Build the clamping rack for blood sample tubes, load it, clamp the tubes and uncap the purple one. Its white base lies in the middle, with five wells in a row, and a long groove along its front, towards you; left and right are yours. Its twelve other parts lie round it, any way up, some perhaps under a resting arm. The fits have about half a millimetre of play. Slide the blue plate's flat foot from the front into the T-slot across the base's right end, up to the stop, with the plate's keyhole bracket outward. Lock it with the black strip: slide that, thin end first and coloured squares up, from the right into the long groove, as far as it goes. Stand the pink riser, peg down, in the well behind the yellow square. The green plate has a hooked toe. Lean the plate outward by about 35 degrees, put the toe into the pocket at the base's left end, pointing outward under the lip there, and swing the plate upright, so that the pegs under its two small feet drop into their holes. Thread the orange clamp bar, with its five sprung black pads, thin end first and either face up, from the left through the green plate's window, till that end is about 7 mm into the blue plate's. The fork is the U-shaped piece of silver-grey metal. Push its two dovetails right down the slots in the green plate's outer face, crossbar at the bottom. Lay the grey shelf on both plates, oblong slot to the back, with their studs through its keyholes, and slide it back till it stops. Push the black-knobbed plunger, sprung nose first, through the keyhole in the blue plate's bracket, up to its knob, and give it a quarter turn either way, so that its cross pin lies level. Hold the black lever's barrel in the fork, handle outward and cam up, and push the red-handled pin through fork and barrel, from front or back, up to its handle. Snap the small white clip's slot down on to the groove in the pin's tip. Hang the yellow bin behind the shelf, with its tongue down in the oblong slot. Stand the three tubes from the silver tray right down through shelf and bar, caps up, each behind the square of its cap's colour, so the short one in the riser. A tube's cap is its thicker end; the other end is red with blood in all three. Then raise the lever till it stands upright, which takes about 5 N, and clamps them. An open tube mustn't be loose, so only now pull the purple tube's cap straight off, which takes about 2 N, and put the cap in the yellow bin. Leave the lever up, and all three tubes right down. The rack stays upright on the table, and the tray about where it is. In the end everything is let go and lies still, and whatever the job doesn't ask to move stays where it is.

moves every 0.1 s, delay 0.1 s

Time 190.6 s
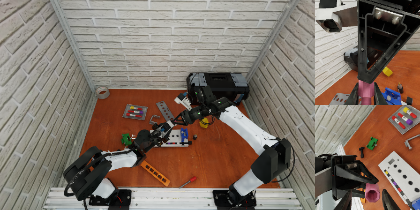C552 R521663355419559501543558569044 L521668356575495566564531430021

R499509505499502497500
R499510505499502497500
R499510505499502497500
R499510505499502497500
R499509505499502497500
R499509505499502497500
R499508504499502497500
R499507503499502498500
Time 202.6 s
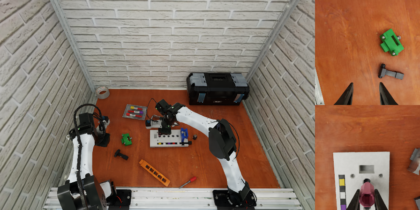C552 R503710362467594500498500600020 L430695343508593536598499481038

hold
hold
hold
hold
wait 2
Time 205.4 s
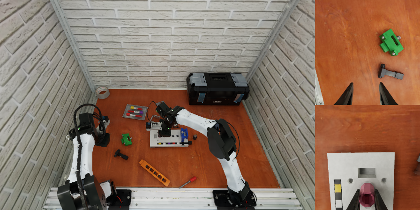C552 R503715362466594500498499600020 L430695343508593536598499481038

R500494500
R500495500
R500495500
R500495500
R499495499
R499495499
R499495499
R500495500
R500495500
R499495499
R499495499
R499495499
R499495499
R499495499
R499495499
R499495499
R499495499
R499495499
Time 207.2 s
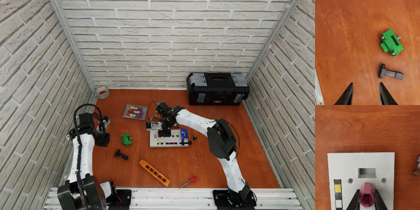C552 R503715362466594500498500600020 L430695343508593536598499481038

R500495499
R500496500
R500496500
R500497500
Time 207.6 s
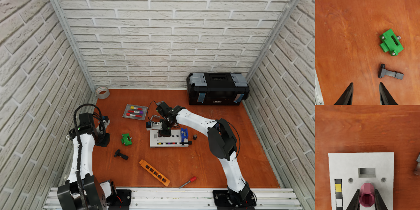C552 R503714362465594499498500600020 L430695343508593536598499481038

R500497500
R501499500
R501500499
R502502499499500500490
R502505498
R503507498
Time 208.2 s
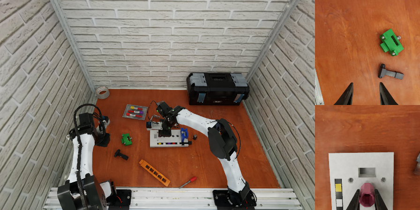C552 R503714362465594500498500600021 L430695343508593536598499481038

R504510497499500498490
R505510497
R506513496498500497490
R506514496498500497490
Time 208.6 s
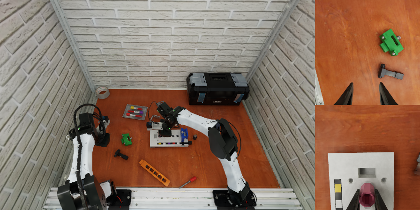C552 R503715362464593500498499600021 L430695343508593536598499481038

R506515496497500497490
R506515496497500496490
R506515496497500496490
R506515496498500496490
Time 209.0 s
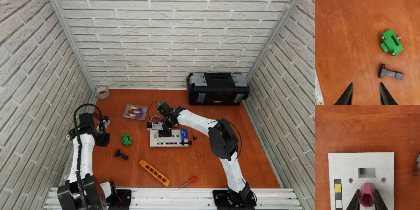C552 R503715362463593500498500600021 L430695343508593536598499481038

R506515496498500496490
R506515496497500496490
R506515496497500496490
R506515496497500496490
R506515496497500496490
R506515496497500496490
R506515496497500496490
R505514496498500496490
R505514496498500496490
R505514496498500496490
R503507498499500498490
R500500500500500500490
R500500500500500500534
R500501500500500500534
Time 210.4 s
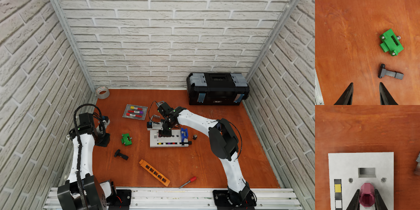C552 R503715362462593500498500600023 L430695343508593536598499481038

R500500500500500500527
R498498502
R497497503
R497496504
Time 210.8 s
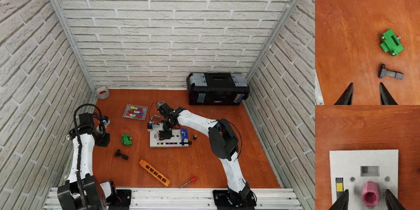C552 R504716361464593498498501600053 L430695343508593536598499481038

R498493504 L501501501501501500500
R499490504 L502502502501503500500
R501484504 L505505504502508499500
R503477504 L508508506503512498500
R504468505503500502500 L511512508504518497540
R504459507504500503500 L513516508505522496540
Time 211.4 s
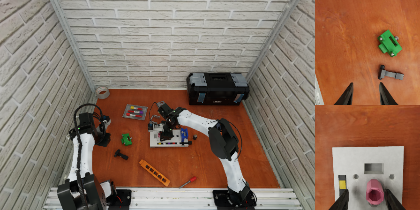C552 R506716359466594496498504600053 L431695344511592537597499475047

R503453510505501504500 L515518508505525495536
R503451511506501505500 L517519508506526495516
R512454514505505504500 L518517509507527495509
R522458516505508503500 L519517508507527495500
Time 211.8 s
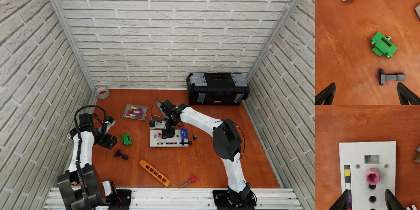C552 R508709360466594496499504600053 L434700347523590537589496455092

R531463520505511503500 L517515508507525495500
R536466521505514503500 L516514506506523495500
R538472518504514502500 L515513504505521495500
R539477515503515501500 L514512503505520496500
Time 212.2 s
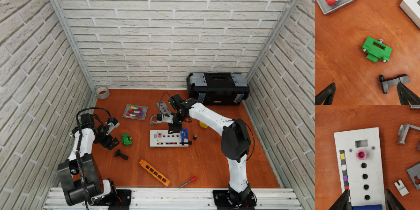C552 R519701365464593501509502600053 L437704350535587535576495436092

R539479514503516501500 L514510504505519496500
R541479514503517501500 L514509505506519496500
R528481512504513501500 L512505504505514496500
R529481511505513501500 L511504505505514496500
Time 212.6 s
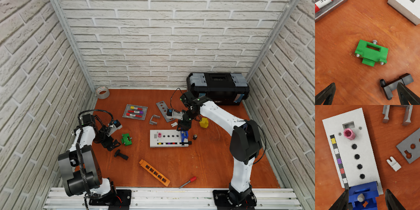C552 R532698368465593505524504597053 L440708351543585531564495424092

R533482509504514500500 L512503506505515496500
R540482509505516500500 L513505506505517495500
R531481512506513500500 L512504504504513496500
R533482510506514500500 L512503502504512496500
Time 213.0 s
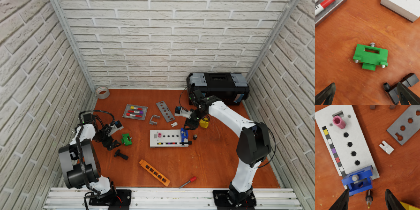C552 R543696369466594509535505593053 L441710353548583528555497416092

R535483508506515499500 L512502502503511496500
R542485505505517499500 L513504503503512495500
R533484508506514499500 L512503501502510496500
R533484507506515499500 L511502499501509496500
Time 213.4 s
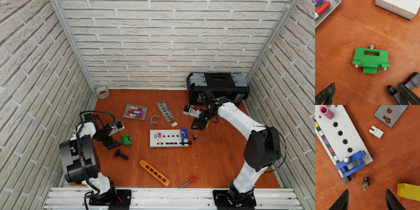C552 R554694368467594513548504588053 L442711354552582526547499412092

R535486504505515499500 L511500499501507496500
R542487500505518499500 L511501499501507496500
R533486504506514498500 L511501497499506496500
R533487502506515498500 L510501496499504496500
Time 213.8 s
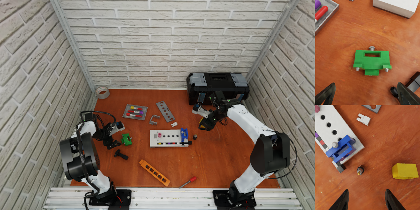C552 R566693367470594517560505580053 L442712356553581526542502409092

R534488500506515498500 L510500496499503496500
R541490495505518498500 L510500495498502496500
R546489494505520498500 L510500495498502496500
R544489493506521498500 L509500495498502496500
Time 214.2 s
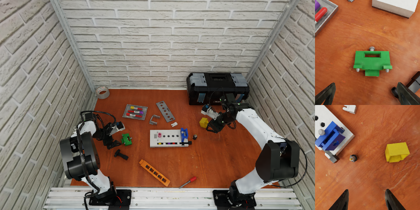C552 R576692364473594521571504571053 L443712356553581526541502409092

R540491492505519497500 L509500495498502496500
R540493490505520497500 L509500495498502496500
R540494488505521497500 L509500495498502496500
R538495488505520497500 L509500495498502496500
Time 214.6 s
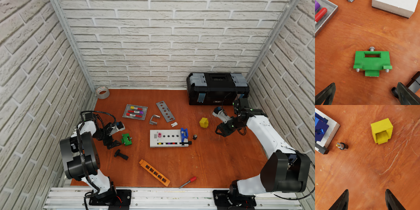C552 R589692358478594526583504556053 L443712356554580526540502409092

R537495487505520497500 L508501495498502497500
R534495487505519496500 L506501495498501497500
R532497487505518496500 L504501496
R523495494505513496500 L503501496
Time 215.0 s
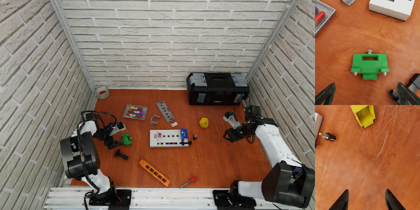C552 R599694350483594529592504539053 L444712356556579525539501408092

R520495497505512496500 L502501497
R519495499505511496500 L502502497
R519496497504511496500 L502502497
R519494498505510496500 L501502497
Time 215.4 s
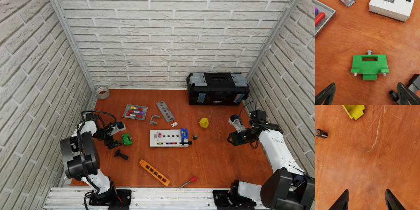C552 R603695346487594531595504530053 L445711356556579525539501408092

R516494500505508496500 L501502497
R514494501504507496500 L501502497
R513494502504507496500 L501502497
R513494502504507496500 L501502497
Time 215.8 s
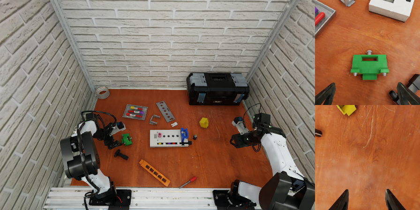C552 R606695343489594532597504524053 L445712356557579524539501408092

R514494500504507496500 L501501497
R513493502504506495500 L501501497
R511493504504505495500 L501501497
R509493505504504496500 L501501498
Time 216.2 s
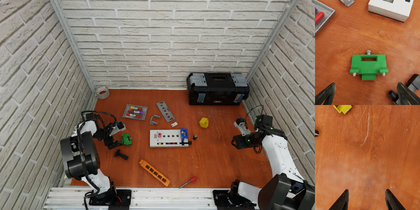C552 R608695342490594532598503520053 L445712355557579524539500408093

R509494506504504496500 L501501498
R509493506504504496500 L501501498
R508493507504503496500 L501501498
R508492507504503496500 L501501498
R508492507504503496500 L501501498
R508492507504503496500 L501501498
R508492507504503496500 L501501498
R508492507504503496500
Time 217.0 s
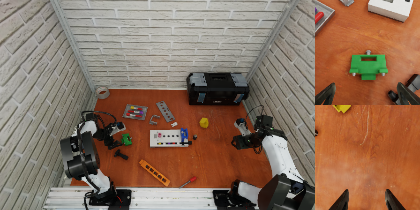C552 R608696341490594532598503520053 L445712355557579524539500408093

R508492507504503496500
R506493506504502497500
R505494505503501498500
R503495504
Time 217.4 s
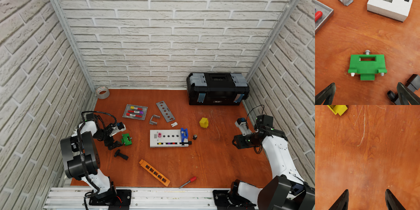C552 R609695342493594534598501518053 L445712355557579523539499408093

R503496504
R502496504
R502496504
R502496503
R502496503
R502496503
R502496503
R502496503
R502496503
R502496503
R502496503
R501497502
hold
